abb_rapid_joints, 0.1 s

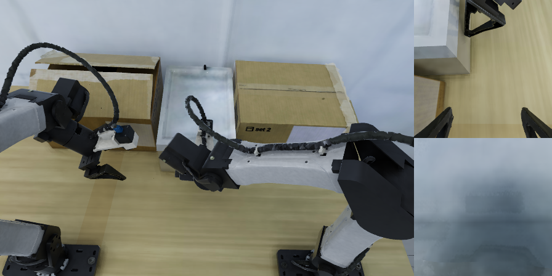R joints 64 98 58 -28 29 60, 234 -14 79, 58 8 -81, 0 -99 -11, 79. L joints -8 78 48 -55 41 81, 209 168 121, -2 -66 -75, -100 3 0, 81. Camera -116 -4 720, 56 -4 -83, 1 -100 6
T_ROB_R: MoveAbsJ [64.0,98.0,58.5,-28.1,29.2,60.3], vmax, fine, tool0;
T_ROB_R: g_MoveTo 79.1;
T_ROB_L: MoveAbsJ [-8.3,78.1,48.4,-54.7,40.6,81.4], vmax, fine, tool0;
T_ROB_L: g_MoveTo 81.1;

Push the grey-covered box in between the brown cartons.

T_ROB_R: MoveAbsJ [60.3,99.3,60.7,-22.1,30.8,56.0], vmax, fine, tool0;
T_ROB_R: g_MoveTo 79.9;
T_ROB_L: MoveAbsJ [-8.3,78.1,48.4,-54.8,40.6,81.4], vmax, fine, tool0;
T_ROB_L: g_MoveTo 80.2;
